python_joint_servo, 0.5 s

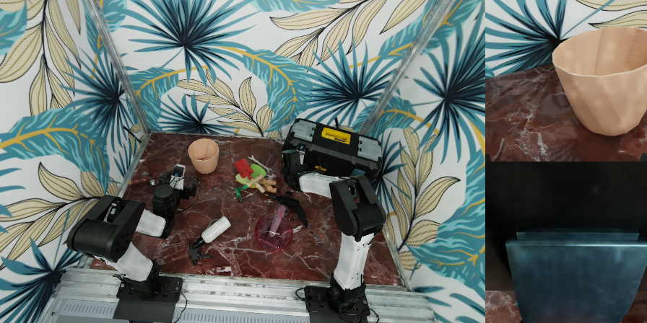R joints 21 114 68 7 34 24, 507 -211 77, 79 -29 -55, -33 -94 1, 47. L joints -8 91 15 67 -7 11, 381 269 118, 98 -3 -17, -6 -98 -20, 95. Camera -101 20 817, 64 1 -77, 6 -100 3
right.servo_j([0.365, 1.997, 1.183, 0.130, 0.588, 0.414])
right.gripper.move(0.047)
left.servo_j([-0.141, 1.594, 0.264, 1.174, -0.115, 0.186])
left.gripper.move(0.095)

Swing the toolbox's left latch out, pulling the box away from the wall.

right.servo_j([0.324, 2.006, 1.596, -0.724, 0.308, 0.563])
right.gripper.move(0.002)
